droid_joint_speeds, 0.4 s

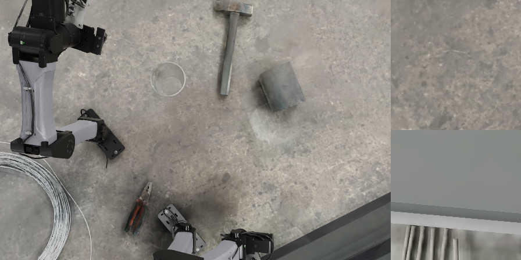R joints -40 80 27 -15 33 53, 134 -453 21, -11 -60 -79, -99 16 2, 2. L joints 41 77 99 -84 5 10, 218 405 312, 39 23 -89, 50 -86 0, 92. Camera 241 -27 1134, 3 4 -100, 76 -65 0

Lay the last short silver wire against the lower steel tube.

[-0.05, 0.03, -0.01, 0.06, -0.02, -0.05, 1.00, 0.00, 0.00, 0.00, 0.00, 0.00, 0.00, 0.00]
